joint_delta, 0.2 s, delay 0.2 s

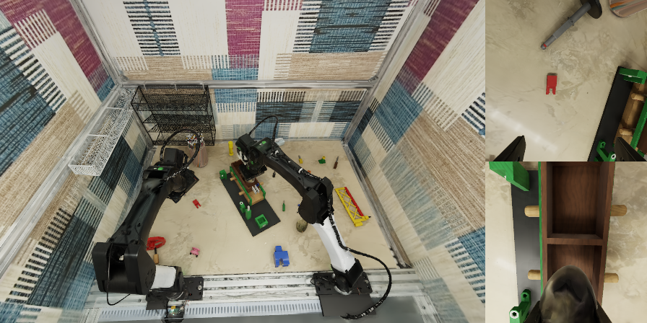R joints 39 137 138 -76 2 10, 408 17 134, 21 14 -97, 48 -88 -3, 38. L joints -6 80 72 -58 0 -50, 324 274 187, 39 -4 -92, 64 -70 30, 75. Camera -111 61 889, 62 -2 -78, -3 -100 0

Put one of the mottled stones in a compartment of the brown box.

R501506506512525507462 L500500500500500500499
